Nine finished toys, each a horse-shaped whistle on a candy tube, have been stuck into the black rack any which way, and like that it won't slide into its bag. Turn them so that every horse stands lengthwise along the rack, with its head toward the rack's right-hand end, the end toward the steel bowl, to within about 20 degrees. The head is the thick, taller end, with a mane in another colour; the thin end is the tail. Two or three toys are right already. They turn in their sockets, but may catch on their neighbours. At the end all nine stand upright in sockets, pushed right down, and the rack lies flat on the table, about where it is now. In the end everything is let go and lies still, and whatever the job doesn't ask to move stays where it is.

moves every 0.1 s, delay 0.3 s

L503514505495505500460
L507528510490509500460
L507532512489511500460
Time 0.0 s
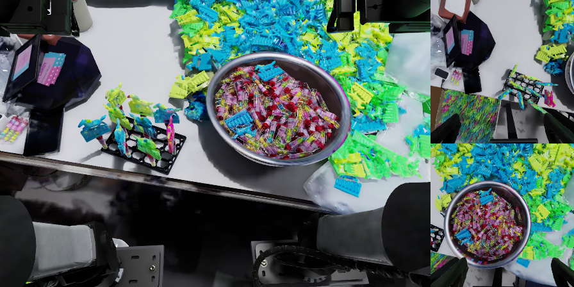C559 R558563349497588548600502503093 L443565342498587548600500503093

L509537514488513501476
L509536514488515501486
L509530512490514501500
L509534513489514502500
L510536512488515503500
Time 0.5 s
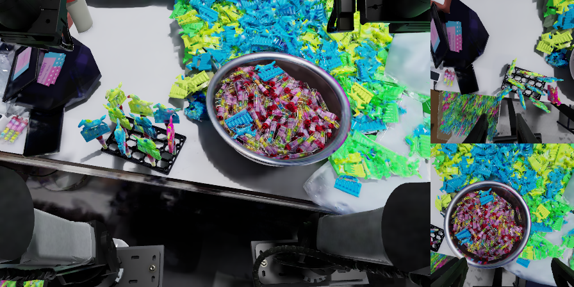C559 R558563349497588548600502503093 L445576346503593536600500492031

L509532510489514503500
L508534511488514503500
L507533509489513504500
L508532509489513504500
L506523505492510503500
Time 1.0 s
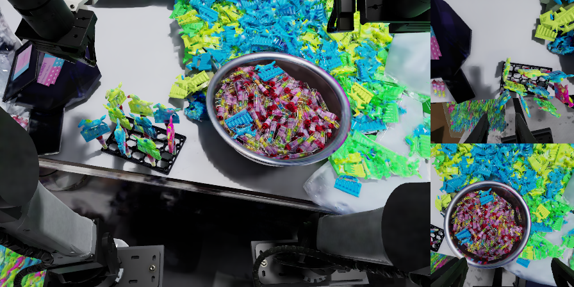C559 R558563349497588548600502503093 L448588351505597522597500478031

L504519503493508503500
L503515502493507503500
L504516501493507502500
L504516501493507502500
L503511501495506502500
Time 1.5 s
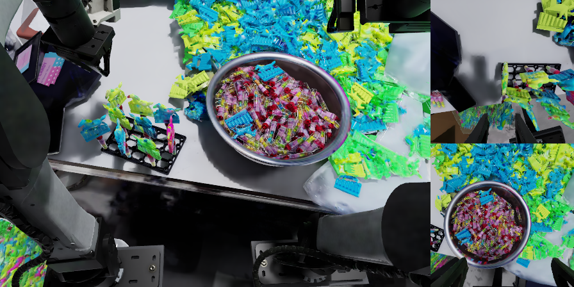C559 R558563349497588548600502503093 L450598354504599512594501466031

L503509501495506502500
L503509501495505501500
L503509501495505501500
L503507502496505501500
L503503501497504501500
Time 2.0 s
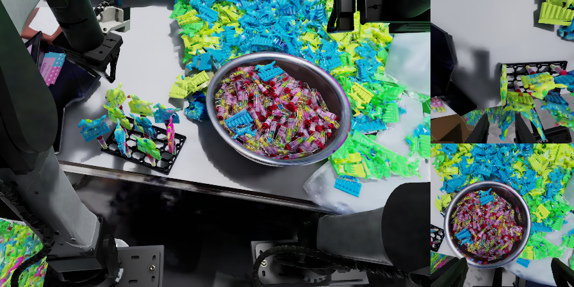C559 R558563349497588548600502503093 L451603356502600505592500461031

L503500500498503501500
L502499499
L502498499
L502498499
L502498499
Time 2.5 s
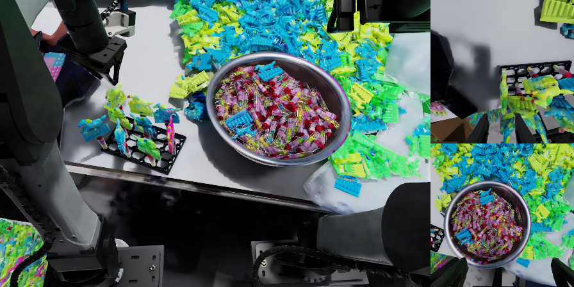C559 R558563349497588548600502503093 L452606357501600503591501458031

L502499498
L501501496
L500501496
L500501497
hold
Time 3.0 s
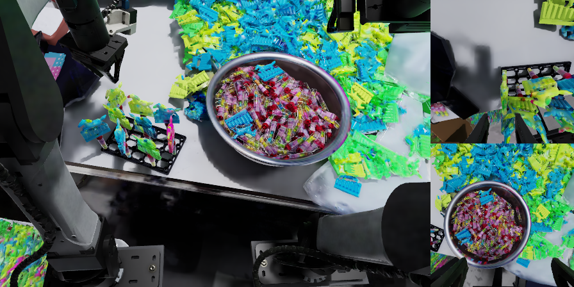C559 R558563349497588548600502503093 L452605357500600504590501457031

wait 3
L500509499
L500516499
L499522499
L499521500
L499517502
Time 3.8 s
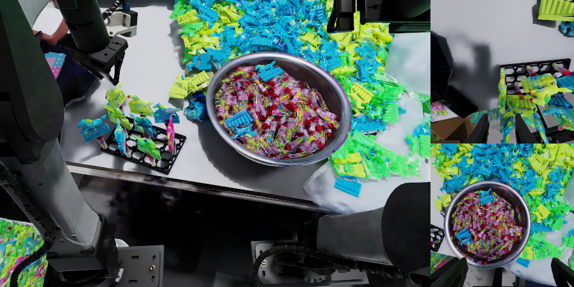C559 R558563349497588548600502503093 L452606356500600501590500456031

L499514503
L499512502
L499511502
L499512501
L499511501
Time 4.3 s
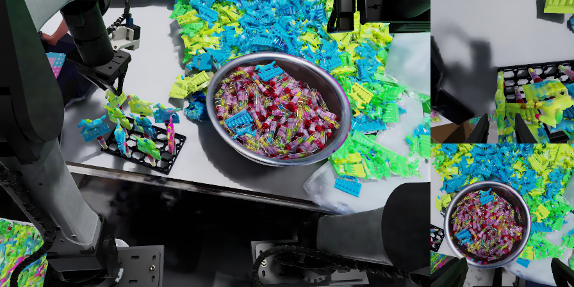C559 R558563349497588548600502503093 L452613355501600500590500456031

L499509501
L499506501
L499504501
L499503500
L499503499
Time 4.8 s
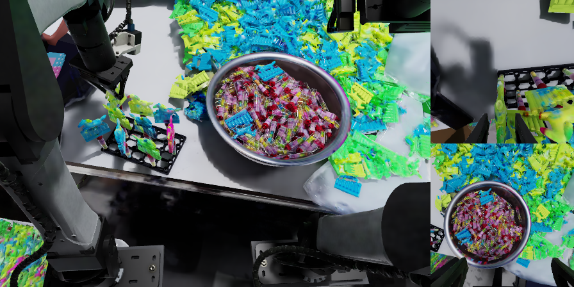C559 R558563349497588548600502503093 L452616356500600501590500456031

L499503499
hold
hold
hold
hold
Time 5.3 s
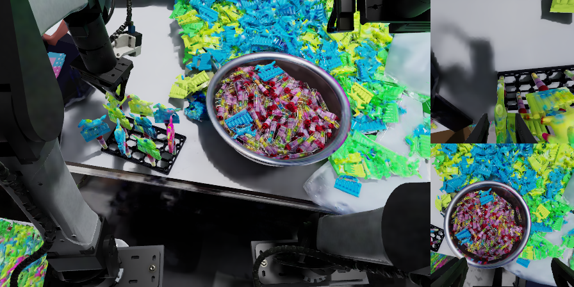C559 R558563349497588548600502503093 L452618356500600501590500456031

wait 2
L500498499
hold
L500498499
hold
L500498499500500499477
L500498500500500499477
L500498500500500500489
hold
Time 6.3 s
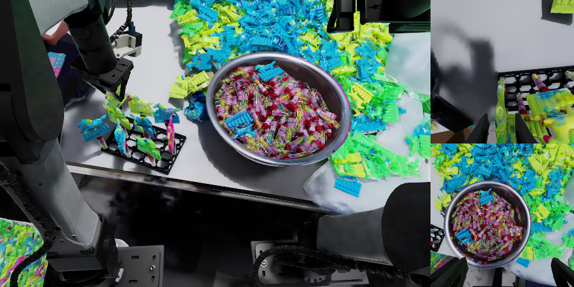C559 R558563349497588548600502503093 L452618356500600501590500456025

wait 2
L500498500500480499500
L500498500500461499500
L500498500500445499500
L500498501500436499500
L500498501501432499500
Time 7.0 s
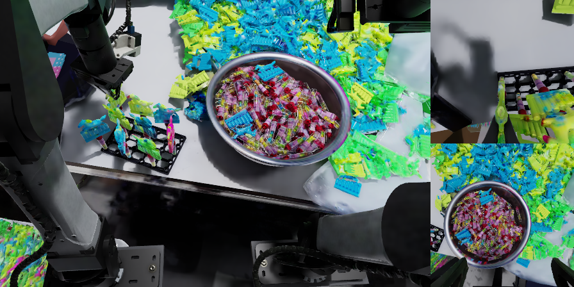C559 R558563349497588548600502503093 L452618356500600501594500466007

L500498501501429499500
L500498501501428499500
L500499501501428499500
L500500501500427499500
L500500501500427499500
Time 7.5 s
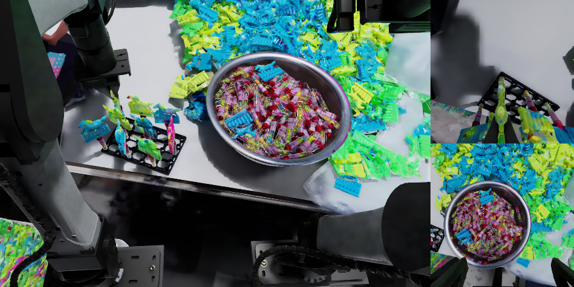C559 R558563349497588548600502503093 L452617357500600502594500533007

L500500501500446499500
L500500501500466499500
L500500501500482499500
L500500501500490500500
L500500501500493500500
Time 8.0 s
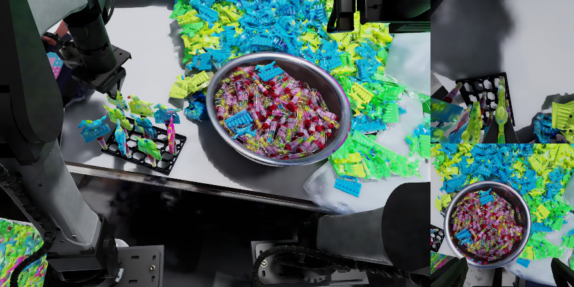C559 R558563349497588548600502503093 L451617358499600502546499589007

L500500501500495500500
hold
hold
hold
hold
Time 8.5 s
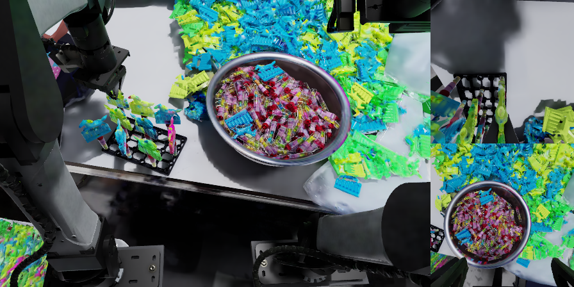C559 R558563349497588548600502503093 L451617358500600502534499594007

L499500501500501500524
L499500501500501500524
L500501500500501500514
hold
hold
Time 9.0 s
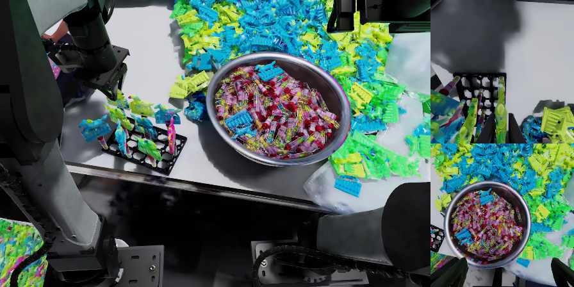C559 R558563349497588548600502503093 L451617358500600502533498594023

hold
L500480499
L499459499
L511460495500498500500
L521474487498497500500
L526492478495495500500
L522498483495496500500
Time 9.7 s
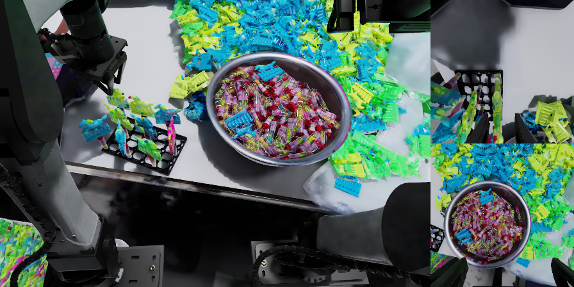C559 R558563349497588548600502503093 L451607361499600506533494594030

L516501486497494500500
L513502487498494500500
L514502488498494500500
L515501490499496500500
L513502492499496500500
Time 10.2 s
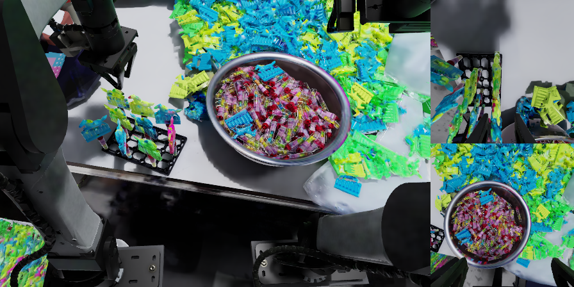C559 R558563349497588548600502503093 L458605357500600503530497595030

L511502492499496500500
L510502493499496500500
L511502493500496500500
L509502493500497500500
L506501494
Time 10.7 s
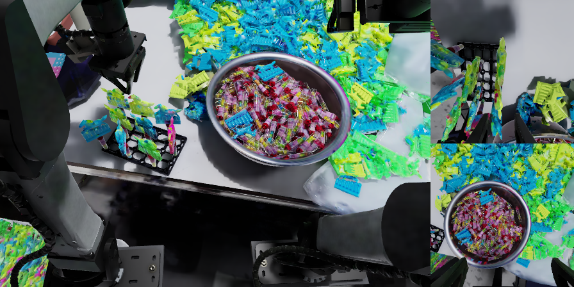C559 R558563349497588548600502503093 L463606355500600502527498596030

L504501497
L503501498
L503501498
L503501497
L502501498
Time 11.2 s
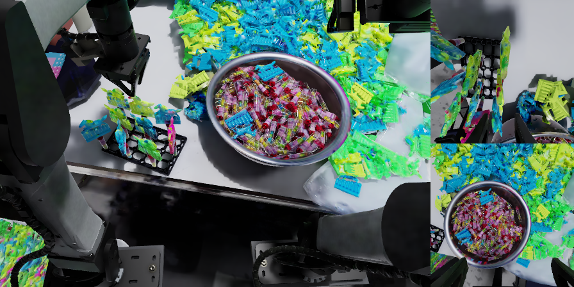C559 R558563349497588548600502503093 L464606354500600502525498597030

hold
hold
hold
hold
hold
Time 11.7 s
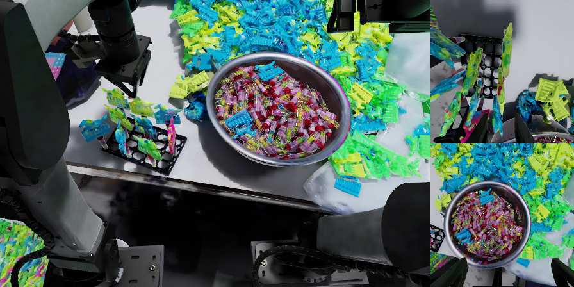C559 R558563349497588548600502503093 L465606353500600502524498597030

L500509499
L501516499
L501520500
L502518503501499500500
L502514505
L501512505
L501510504
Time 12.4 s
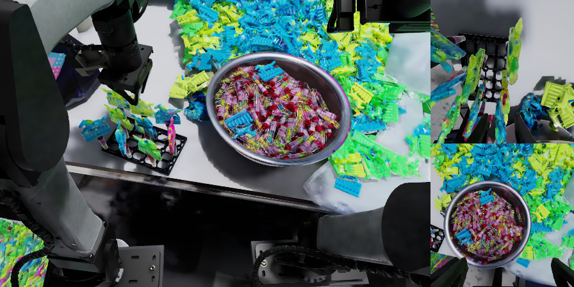C559 R558563349497588548600502503093 L465611352500600500524500597030

L500510504
L501510503
L501511502
L500508502
L500506502
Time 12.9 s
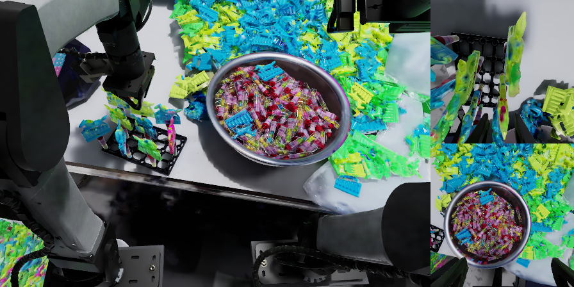C559 R558563349497588548600502503093 L466615352500600502523498597030

L500503503
L500503502
L500503501
L499503501
L500503500
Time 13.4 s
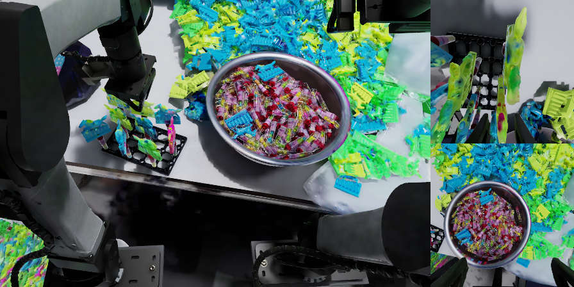C559 R558563349497588548600502503093 L466617353500600503523497597030

L500503500
L500503500
L499503500
L500503500
L499502500
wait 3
L500500500500500501477
L500500500500500501477
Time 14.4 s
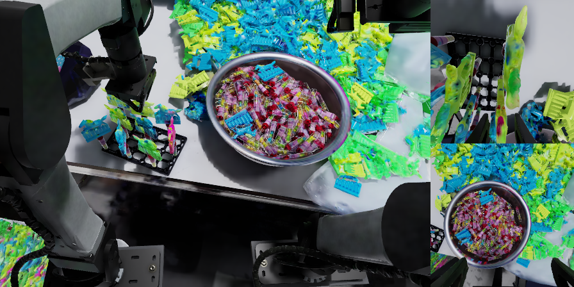C559 R558563349497588548600502503093 L466617353500600502523498597030

L500500500500500501489
hold
hold
hold
L499500501500523501500
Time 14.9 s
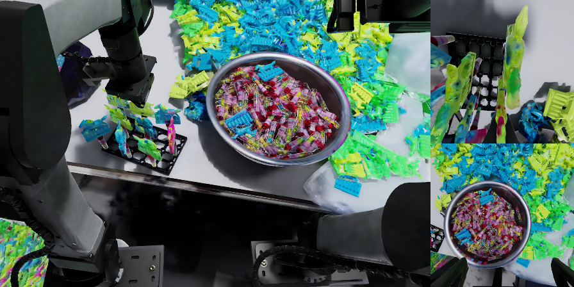C559 R558563349497588548600502503093 L466617353500600502523498597006

L499500500500546501500
L499500500500566501500
L499500500500577501500
L499500500500583501500
L499500500500585501500
L499500500500587501500
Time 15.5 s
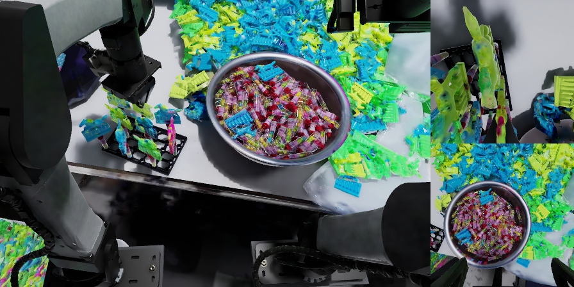C559 R558563349497588548600502503093 L467617353500600502558498582006

L499500500500587501500
L499500500500587501500
L500500500500588501500
L500500500500588501500
L500500500500588501500
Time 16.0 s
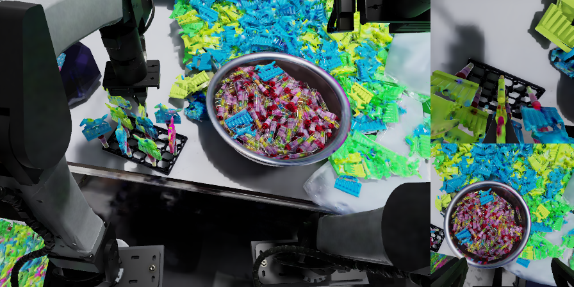C559 R558563349497588548600502503093 L468617351501600502600499497006

L500500500499588501500
L501500500499588500500
L501500500499588500500
L501500500499588500500
L501500500499564500500
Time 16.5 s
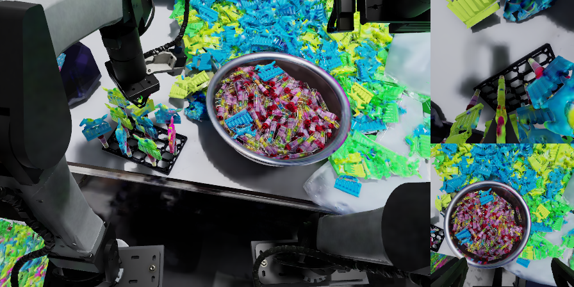C559 R558563349497588548600502503093 L466617349500600501549501413006

L502500500499541499500
L502500500499522499500
L502500500500512498500
L502500500500507498500
L502500500500505498500
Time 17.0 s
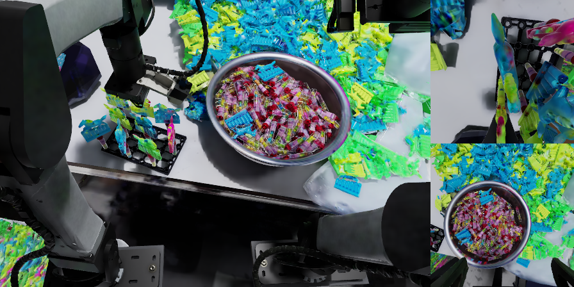C559 R558563349497588548600502503093 L464617349499600500472500404006

L502500500500503498500
L502500500
L502500500
L502500499
L503500499
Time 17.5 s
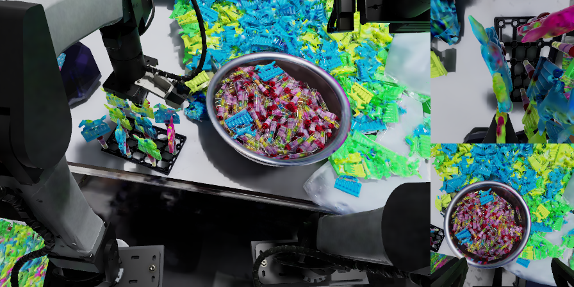C559 R558563349497588548600502503093 L464617349499600500465500406006

L503500499
L503500499
L502500499
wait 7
L500500499500499500524
L500500500499499500524
L498498501500500501514
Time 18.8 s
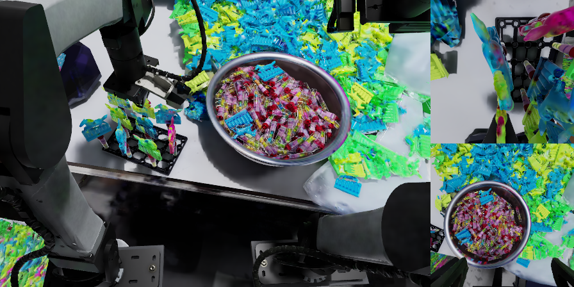C559 R558563349497588548600502503093 L465617349500600500465500406006

L497497502
L497497502
L496497502
L496476502
L496455502
L491459496500492502500
L485476485498484502500
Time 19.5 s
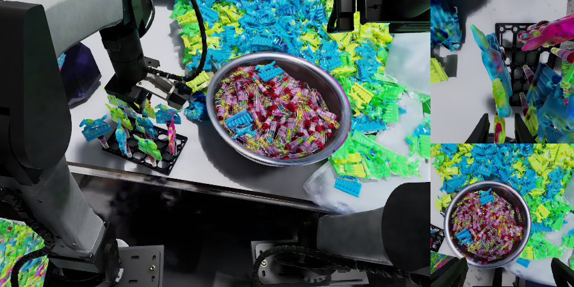C559 R558563349497588548600502503093 L466618348502600500465500406030

L478494475495477502500
L475497476496473501500
L476497479498472501500
L477497480499472501500
L478498481499472501500
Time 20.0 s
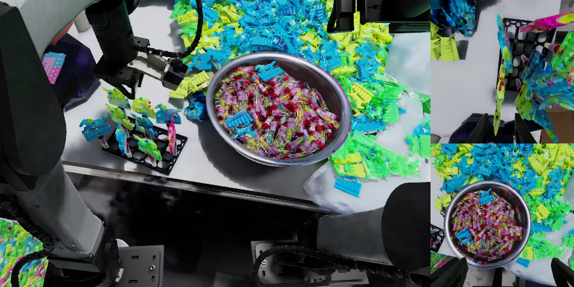C559 R558563349497588548600502503093 L463607348502600501478502402030

L478499482499471501500
L478499482499471501500
L478500482500471501500
L479500483500473501500
L482501485500476501500
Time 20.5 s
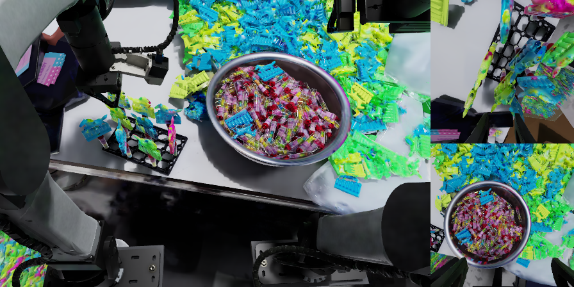C559 R558563349497588548600502503093 L455606342502600500513500401030

L485501488500479501500
L490501491500486501500
L491501492500488501500
L491500493501489501500
L490501492501488501500
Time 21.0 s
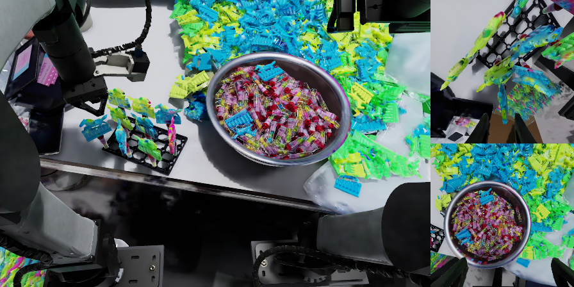C559 R558563349497588548600502503093 L449606337502600500542499409030

L489501492501488501500
L490501492501488501500
L492501495501491501500
L495500496501495501500
L496500498501497501500
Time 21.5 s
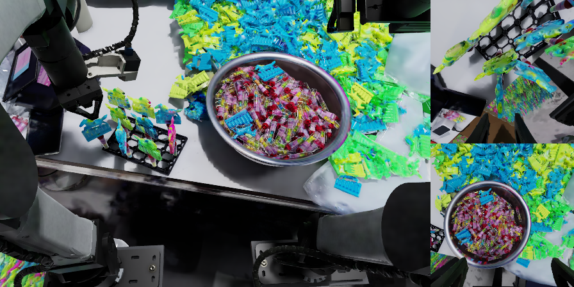C559 R558563349497588548600502503093 L447606335502600500554499416030

L497500498
L497500498
L497500498
L497500499
L497500500
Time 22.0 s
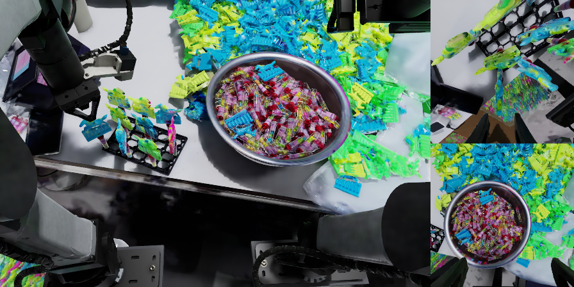C559 R558563349497588548600502503093 L446606335502600500558499418030

hold
hold
hold
hold
hold
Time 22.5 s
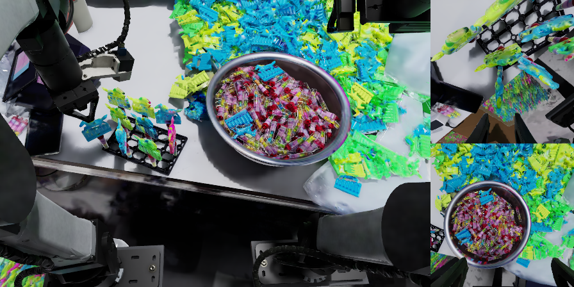C559 R558563349497588548600502503093 L445606334501600501559500419030

hold
L500509500
L500516501
L500520501
L500517504501501500500
L499514506
L499512506
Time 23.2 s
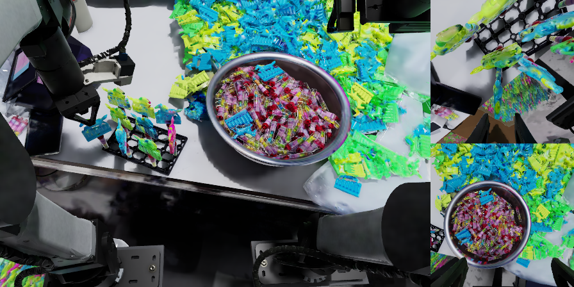C559 R558563349497588548600502503093 L445609334501600500559499419030

L499511505
L500512504
L500512503
L500512503
L500509503
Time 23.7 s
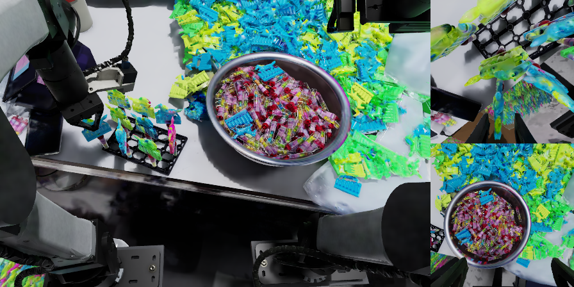C559 R558563349497588548600502503093 L445614334501600501559501419030

L500507502
L500506502
L500506501
L500506500
L500506500
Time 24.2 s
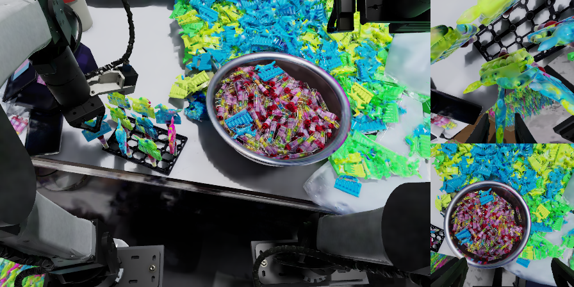C559 R558563349497588548600502503093 L445616335501600503559502419030

L500505500
L501503500
L501501500
hold
hold
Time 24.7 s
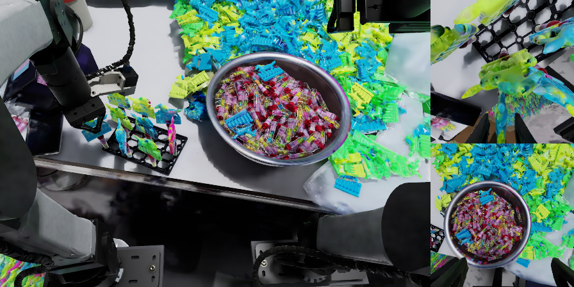C559 R558563349497588548600502503093 L445617335501600501559501419030

L501500500500501500478
L501500500500501500478
L500500500500501500489
hold
hold
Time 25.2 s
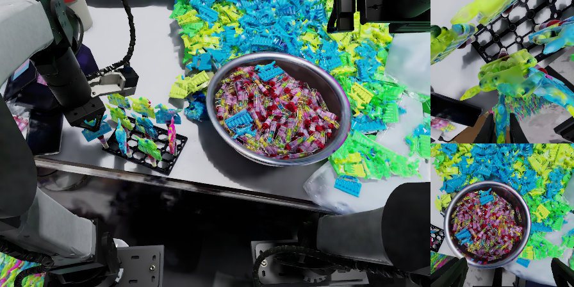C559 R558563349497588548600502503093 L445617335501600501559500419007

hold
L500500500500479500500
L500500500500459500500
L500500500500441499500
L500500500500432499500
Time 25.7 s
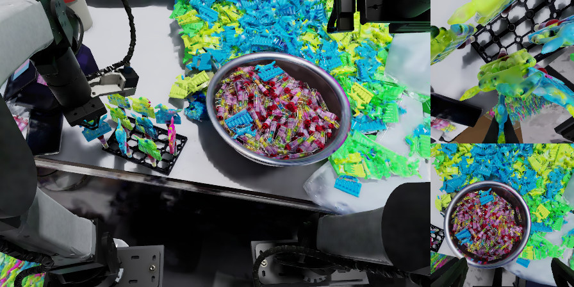C559 R558563349497588548600502503093 L445617335501600501559500419007

L500500500500427499500
L501500500500424499500
L501500500500423499500
L500500500500423499500
L500500500500423499500
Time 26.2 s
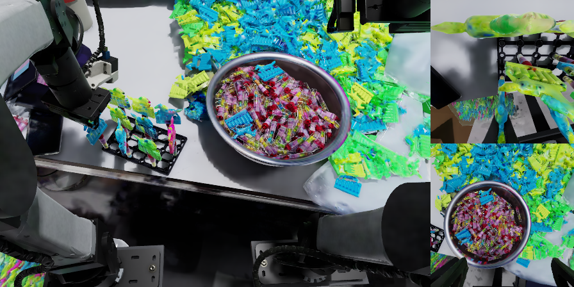C559 R558563349497588548600502503093 L445617336501600502596500473007

L500500500500422499500
L501500500500422499500
L500500500500422499500
L500500500500443499500
L500500500500464500500
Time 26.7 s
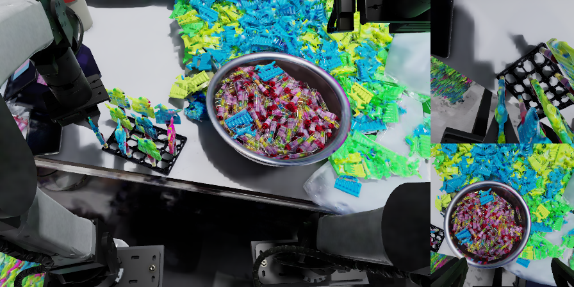C559 R558563349497588548600502503093 L445617338500600502582499558007

L500500500500480500500
L500500500500489500500
L500500500500493500500
L500500500500495500500
hold
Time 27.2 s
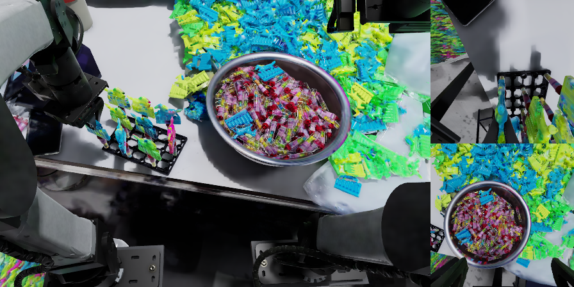C559 R558563349497588548600502503093 L444617339499600502540498592007

hold
hold
hold
L500500500500501500524
L500500499500501500524
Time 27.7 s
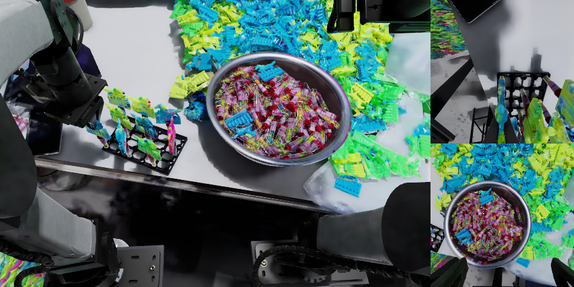C559 R558563349497588548600502503093 L444617339499600502535498594007

L500500499500501500513
hold
hold
hold
L500479500
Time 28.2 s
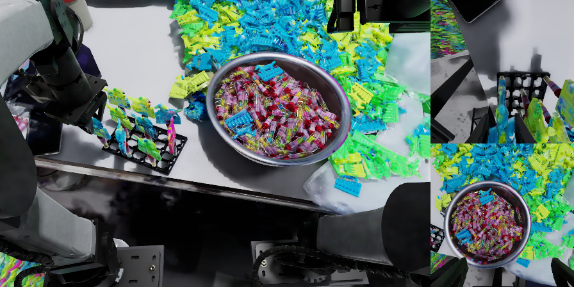C559 R558563349497588548600502503093 L444617338500600502535498594030

L500457500
L504458499501508501500
L508470495500516501500
L511488486497522500500
L513491487497526501500
L512491490500527501500
L513491491501528501500
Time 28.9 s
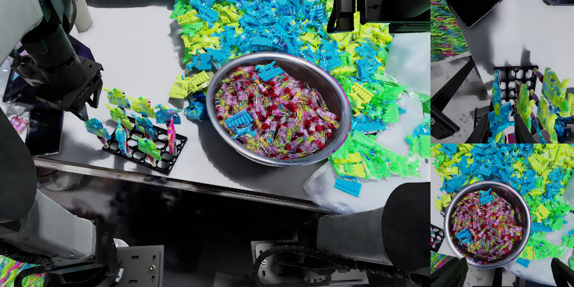C559 R558563349497588548600502503093 L445608340499600503541497591030

L512492491501528501500
L512494491500528501500
L511495491500528501500
L511496491500528501500
L511495492500528501500
